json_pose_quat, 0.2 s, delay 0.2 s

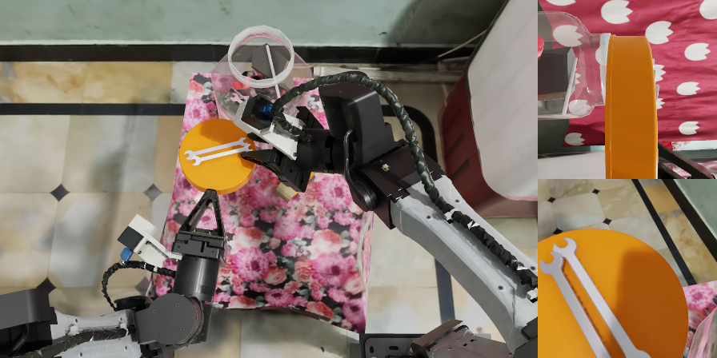R 294 -5 278, 26 82 -51, 95 -30 2, 28. L 222 54 255, 99 -14 2, -2 -2 100, 19. Camera 32 -37 919, 32 1 -95, 0 -100 -1
{"right": {"position": [0.294, -0.005, 0.278], "rotation": [0.287, -0.698, -0.519, -0.402], "gripper": 0.028}, "left": {"position": [0.222, 0.054, 0.255], "rotation": [0.533, 0.534, 0.452, 0.475], "gripper": 0.019}}

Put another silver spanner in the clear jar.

{"right": {"position": [0.293, -0.004, 0.277], "rotation": [0.289, -0.699, -0.519, -0.399], "gripper": 0.000}, "left": {"rotation": [0.532, 0.535, 0.452, 0.476], "gripper": 0.000}}
